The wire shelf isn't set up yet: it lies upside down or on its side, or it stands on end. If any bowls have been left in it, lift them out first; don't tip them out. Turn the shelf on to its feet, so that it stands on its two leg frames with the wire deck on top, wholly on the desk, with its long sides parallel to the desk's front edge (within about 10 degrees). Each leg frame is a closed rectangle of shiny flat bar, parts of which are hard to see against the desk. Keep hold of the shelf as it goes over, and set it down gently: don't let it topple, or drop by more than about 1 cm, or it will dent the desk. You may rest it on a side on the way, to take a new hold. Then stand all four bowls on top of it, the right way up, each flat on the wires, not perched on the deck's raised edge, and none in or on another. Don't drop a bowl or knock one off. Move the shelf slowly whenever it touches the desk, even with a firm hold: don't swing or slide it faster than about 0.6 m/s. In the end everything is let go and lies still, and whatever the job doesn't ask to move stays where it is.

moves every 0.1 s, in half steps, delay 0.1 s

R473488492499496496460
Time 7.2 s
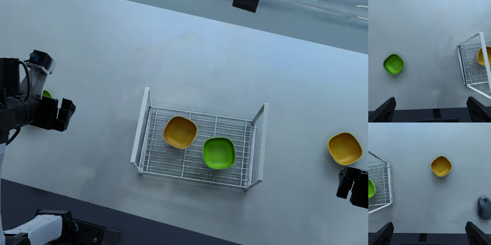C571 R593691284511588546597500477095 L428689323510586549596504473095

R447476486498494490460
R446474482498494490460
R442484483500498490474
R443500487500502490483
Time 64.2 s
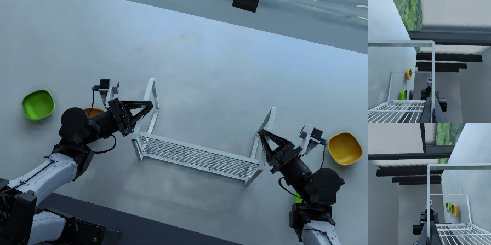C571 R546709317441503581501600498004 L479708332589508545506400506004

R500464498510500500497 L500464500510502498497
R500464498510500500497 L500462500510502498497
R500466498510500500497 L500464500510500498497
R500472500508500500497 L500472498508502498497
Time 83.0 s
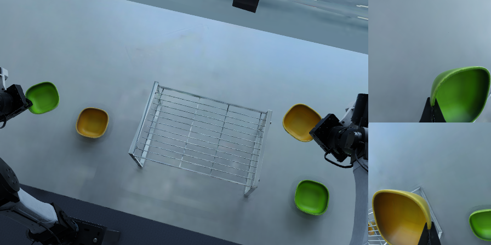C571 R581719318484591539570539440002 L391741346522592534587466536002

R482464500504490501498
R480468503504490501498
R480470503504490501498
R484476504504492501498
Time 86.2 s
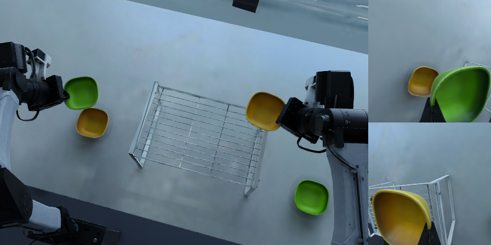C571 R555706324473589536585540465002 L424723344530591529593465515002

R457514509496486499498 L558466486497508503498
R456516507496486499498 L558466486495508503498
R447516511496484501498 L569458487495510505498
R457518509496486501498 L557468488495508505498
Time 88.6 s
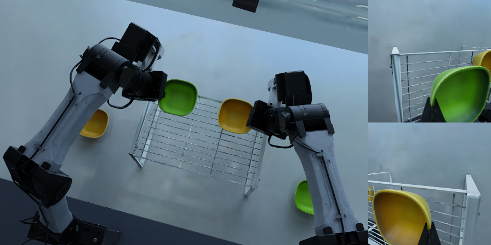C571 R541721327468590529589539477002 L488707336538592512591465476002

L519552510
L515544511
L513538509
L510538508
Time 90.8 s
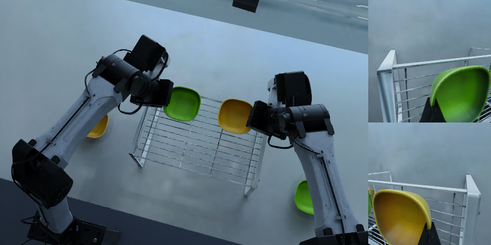C571 R541721327468590529589539477005 L491719337537592512591467475005

R500500500500500500517 L500502498498500500516
hold
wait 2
R505478495 L491480498
R512456489 L484458496
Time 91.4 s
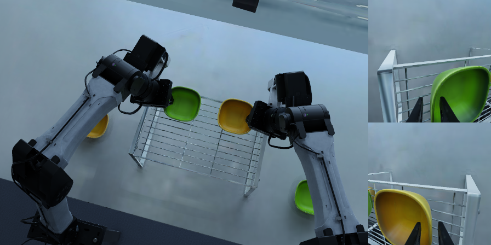C571 R541721327468590529589539477024 L491719337536592512591467476023

R530442472500500500506 L466442496500500500506
R550434459502502500506 L450436496502500500506
R547454457 L447454493
R554484454500502500500 L438474491504500499500
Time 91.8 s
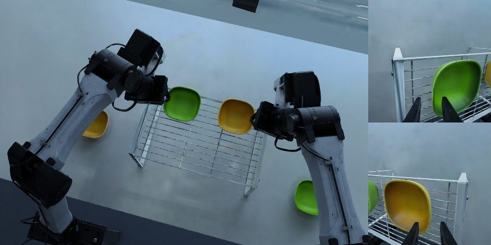C571 R544713323469590531590539478029 L487714337535593512592468478029

R554518452500502500500 L434490490507502496500
R563540445 L423508490509502496500
R548528470 L447504501509504494500
R546520478507500502500 L453506510513506493500
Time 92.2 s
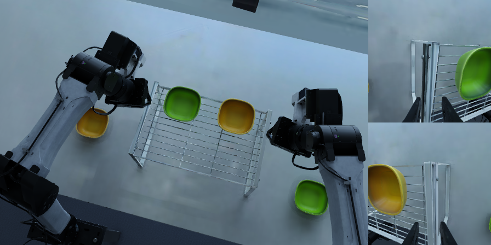C571 R554715314471591530589537475029 L474715335533594512593470481029

R546524476511500503500 L453510512514506490500
R556532461509500502500 L439520505515506492500
R546520476509500502500 L452506508515504492500
R543518481511500501500 L455504511517506492500
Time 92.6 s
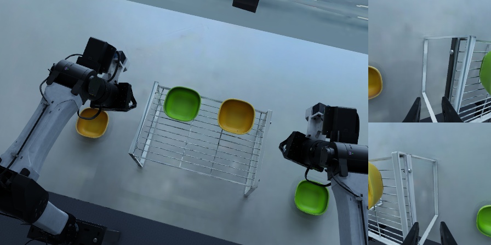C571 R563720307472590533589537474029 L464720334533593514593469482029

R546524476509498502500 L453508512517506492500
R556534461507500502500 L440518509515506492500
R545522474507500502500 L453510510515506492500
R541524473509498502500 L455510511517506492500
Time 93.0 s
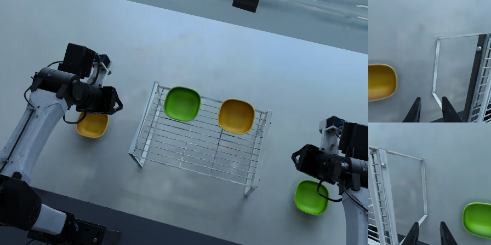C571 R571724302474589536589537473029 L455724335534592517593469483029

R542528471509498502500 L454512507517508492500
R552536458509498504500 L441520504517506492500
R540526471507500502500 L454510507515506494500
R535526473509498502500 L458514506517506494500
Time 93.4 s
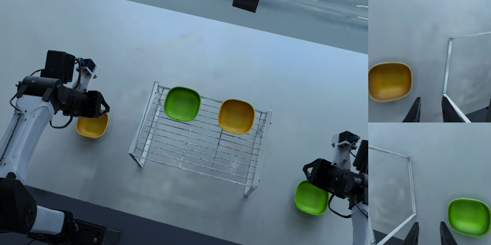C571 R579729295475589539588537472029 L445729335535591520593468484029

R534532469511496501500 L458518506517508494500
R542542455509500504500 L447530501517506494500
R535532467509500502500 L456518505517504494500
R532530470509496502500 L458518506519506493500
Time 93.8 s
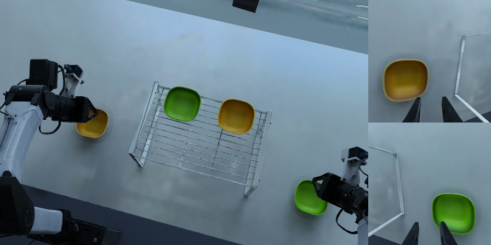C571 R586735288477588542588537471029 L436735334536591523593467485029

R533532467511496501500 L456518507521506493500
R539540457511498503500 L450526504519506493500
R529532466509498504500 L460520504517506496500
R523524476511496503500 L469516508517508496500
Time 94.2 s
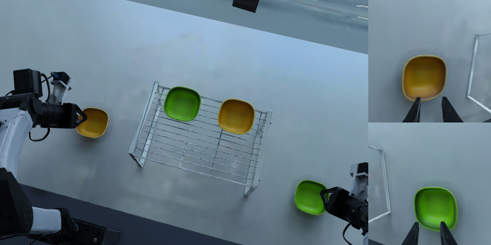C571 R593742281478587544588537470029 L427741332536589527593466485029

R518518483511496501500 L475514508516508496500
R518520481509498504500 L477514506513506495500
R514520482507498504500 L476514504511506495500
R509516485508498506500 L484514504509506496500
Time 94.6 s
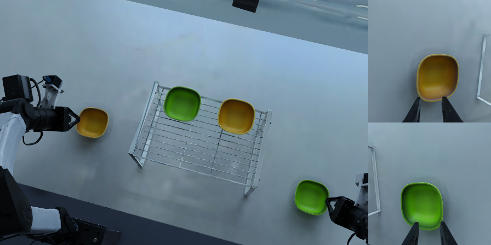C571 R597745277480586547589536471029 L422743332536588531593467484029

R505516488506498507500 L488514503509506494500
R504514491504498507500 L490514502507506494500
R502514491504498509500 L490514502507506494500
R502516491502500510500 L493512504507504494500
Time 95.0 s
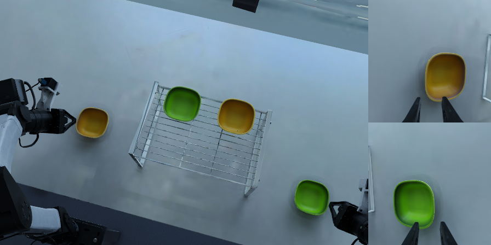C571 R600746275482585549589535472029 L419745332537587533593467483029

R500518490503500512500 L492512502505504495500
R496516493503500512500 L497508503505504495500
R495512495503500512500 L500506502505504495500
R491508498501500512500 L505504503505506495500
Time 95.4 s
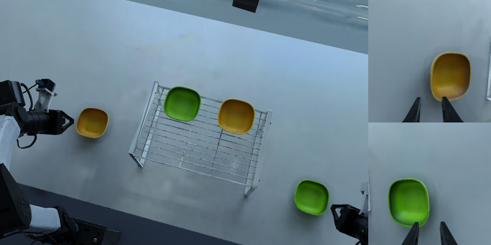C571 R601748273482585550589535472029 L417747332536587534593468483029

R492506500501500512500 L504504501502504493500
R490508500501500512500 L505502503502504493500
R490506500501500512500 L505502503502504493500
R492504500500500510500 L503500503503504495500
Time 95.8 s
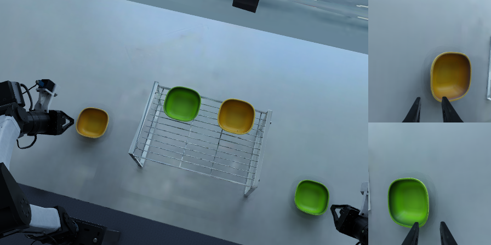C571 R601748273481584550589536473029 L417747332538586534593467482029

R494502500500500506500
R496500499
hold
hold
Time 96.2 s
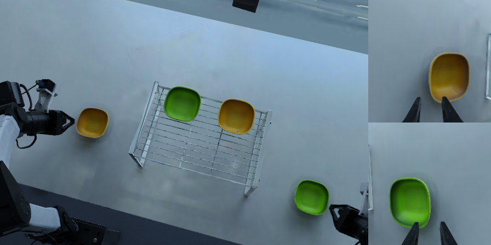C571 R600749273478584550588539473029 L418747332540585534592465480029

hold
hold
hold
R499516511 L508518508
R493534522500498500500 L518534516
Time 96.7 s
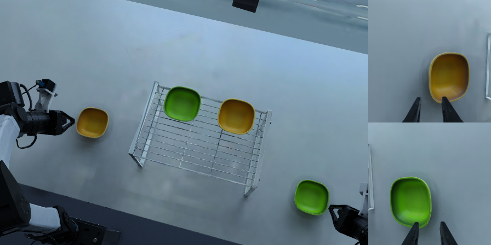C571 R600749273478584550588539473029 L418747332540585534592465480029

R489548530 L526548520500496500500
R487554532500498500500 L532554521
R495542528 L522542521500494502500
R502532526503504495500 L514530523503494503500
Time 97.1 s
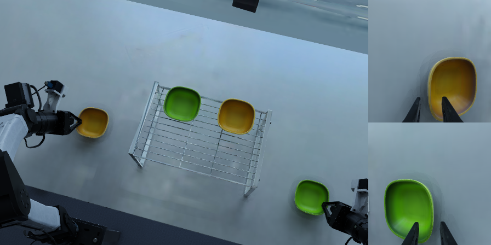C571 R597755276474584549588541475029 L422754334541585533591464479029

R504518517503504495500 L504516517503494503500
R505512511 L500510508501494504500
R503508505 L499508502499496504500
R500508502 L500508498497496505500
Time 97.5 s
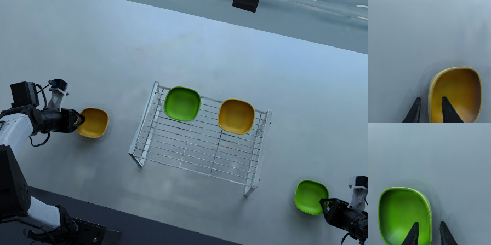C571 R598757279476583550588540476029 L423756337541584536591464479029

R498508500 L499510496497496503500
R498508500 L499510496495496503500
R498508499 L501508496
R500506498 L500504498
